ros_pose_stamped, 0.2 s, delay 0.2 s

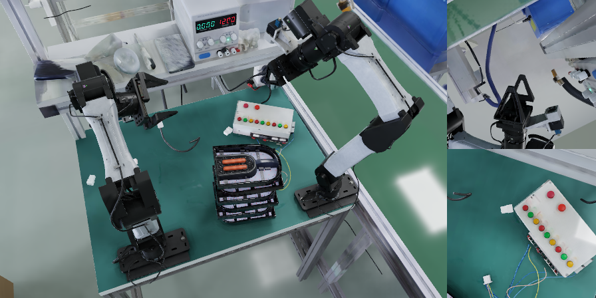R 219 -168 354, 49 25 -84, 36 -93 -6, 78. L 224 137 364, 17 -93 -31, 88 1 47, 79. Camera -425 224 1031, 55 -20 -81, -34 -94 0
right_pose: {position: {x: 0.2194, y: -0.1675, z: 0.3541}, orientation: {x: -0.944, y: -0.166, z: -0.273, w: 0.082}}
right_gripper: {position: 0.0776}
left_pose: {position: {x: 0.2243, y: 0.1371, z: 0.3636}, orientation: {x: 0.660, y: 0.468, z: -0.246, w: 0.534}}
left_gripper: {position: 0.0788}

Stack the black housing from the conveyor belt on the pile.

right_pose: {position: {x: 0.2401, y: -0.1896, z: 0.3513}, orientation: {x: -0.951, y: -0.116, z: -0.276, w: 0.079}}
right_gripper: {position: 0.0784}
